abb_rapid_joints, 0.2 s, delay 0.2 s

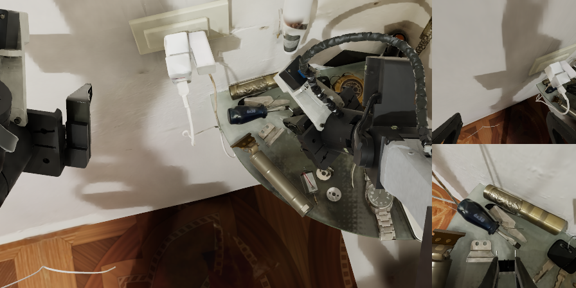R joints 5 105 53 -6 -32 -40, 390 -102 27, 39 58 -72, 82 -57 -1, 20. L joints -23 53 65 -49 -19 -12, 273 173 295, 82 1 -57, -1 -100 -3, 93. Camera 53 -31 807, 34 5 -94, 13 -99 0
T_ROB_R: MoveAbsJ [5.4,105.5,53.1,-6.1,-32.4,-40.5], vmax, fine, tool0;
T_ROB_R: g_MoveTo 19.6;
T_ROB_L: MoveAbsJ [-23.2,53.2,65.4,-49.4,-19.3,-12.3], vmax, fine, tool0;
T_ROB_L: g_MoveTo 93.2;

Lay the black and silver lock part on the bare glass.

T_ROB_R: MoveAbsJ [5.3,107.3,53.3,-5.6,-32.3,-41.4], vmax, fine, tool0;
T_ROB_R: g_MoveTo 14.5;
